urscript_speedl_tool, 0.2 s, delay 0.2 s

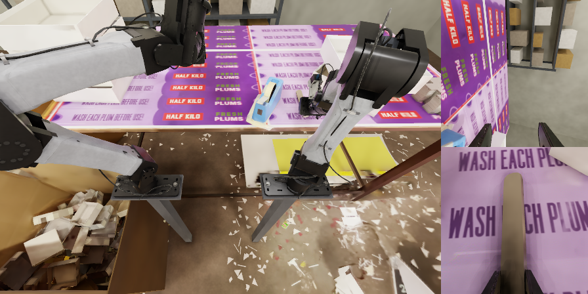R 341 533 579, 3 72 70, 100 1 -5, 23. L -75 241 550, 0 27 96, 0 -96 27, 44. Camera 552, -1 81 58, 100 1 0

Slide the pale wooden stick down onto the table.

speedl(in_tool([0.007, 0.006, -0.002, -0.01, 0.01, 0.00]), a=5) # right
rq_move(123) # right
speedl(in_tool([0.000, 0.000, 0.000, 0.00, 0.00, 0.00]), a=5) # left
rq_move(131) # left
